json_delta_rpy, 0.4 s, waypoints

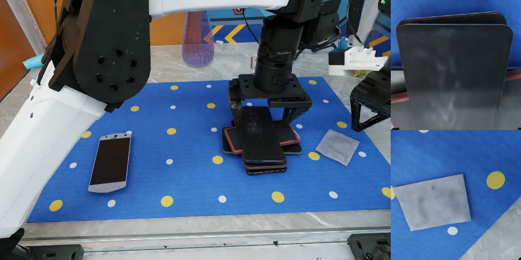R 223 -306 93, 5 3 -100, 59 -81 0, 93. L 238 -107 72, 0 -1 -100, -5 -100 1, 90. Camera -108 26 392, 72 0 -70, -3 -100 -3

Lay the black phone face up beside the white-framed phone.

{"left": {"position": {"x": -0.7, "y": 2.5, "z": -16.3}, "rotation": {"roll": 1.0, "pitch": 0.7, "yaw": -0.8}, "grip": 0.97}}
